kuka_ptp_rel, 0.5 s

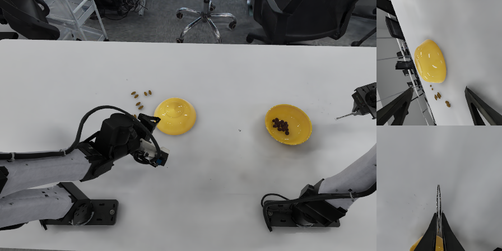R joints -37 107 77 -52 0 37, 303 -534 78, 13 -9 -99, -95 -29 -10, 7. L joints -38 72 13 20 0 90, 242 125 51, 62 -47 -63, -50 39 -77, 91. Camera -81 2 715, 46 1 -89, 1 -100 -1

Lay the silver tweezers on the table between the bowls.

R: PTP_REL {A1 5.65, A2 -5.31, A3 -3.32, A4 -1.83, A5 0.84, A6 5.51}
R: GRIP(1.8)
L: GRIP(91.4)
